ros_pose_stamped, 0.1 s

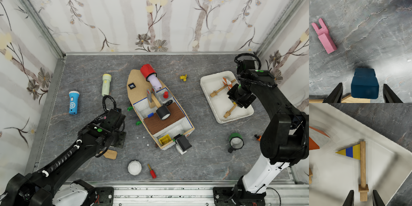R 392 -349 79, 11 -17 -98, -73 -69 4, 26. L 233 209 57, 26 -3 -96, -23 -97 -4, 61. Camera 2 36 858, 45 0 -89, 0 -100 0
right_pose: {position: {x: 0.3916, y: -0.3494, z: 0.0792}, orientation: {x: 0.914, y: -0.392, z: 0.086, w: 0.059}}
right_gripper: {position: 0.0260}
left_pose: {position: {x: 0.2332, y: 0.2086, z: 0.0566}, orientation: {x: -0.984, y: 0.120, z: -0.134, w: 0.003}}
left_gripper: {position: 0.0613}

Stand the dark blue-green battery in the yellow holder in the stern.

right_pose: {position: {x: 0.3914, y: -0.3494, z: 0.0792}, orientation: {x: 0.914, y: -0.392, z: 0.086, w: 0.058}}
right_gripper: {position: 0.0267}
left_pose: {position: {x: 0.2353, y: 0.2054, z: 0.0539}, orientation: {x: -0.984, y: 0.120, z: -0.135, w: -0.008}}
left_gripper: {position: 0.0625}
